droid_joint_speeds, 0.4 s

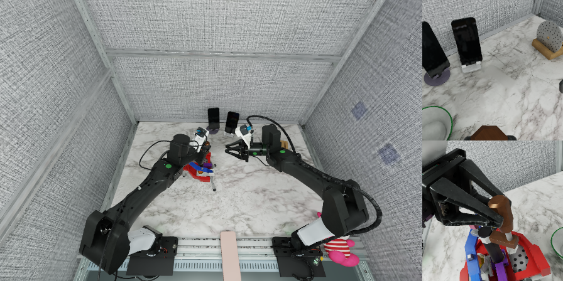R joints 23 92 64 6 -56 -3, 339 -8 261, 15 96 -22, 94 -21 -26, 24. L joints -26 74 54 -4 14 6, 357 87 260, 70 -60 -39, -65 -76 0, 22. Camera -100 82 882, 62 -2 -79, 0 -100 2

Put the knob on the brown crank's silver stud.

[0.00, 0.00, 0.00, 0.00, 0.00, 0.00, 0.76, 0.03, 0.03, -0.09, 0.11, 0.06, 0.02, 1.00]
